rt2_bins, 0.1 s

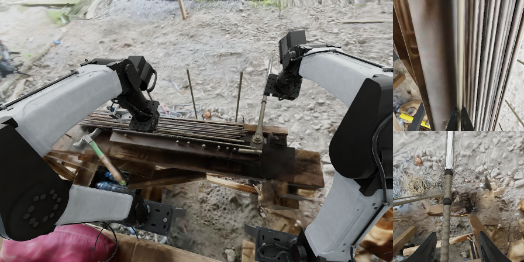R 490 -165 61, 35 -6 -93, -14 -99 1, 51. L 265 242 96, 0 0 -100, 100 1 0, 5. Camera 54 2 563, 42 18 -89, 20 -97 -10

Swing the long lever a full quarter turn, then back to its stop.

0 128 128 128 128 128 128 117 128 128 126 128 128 128 255
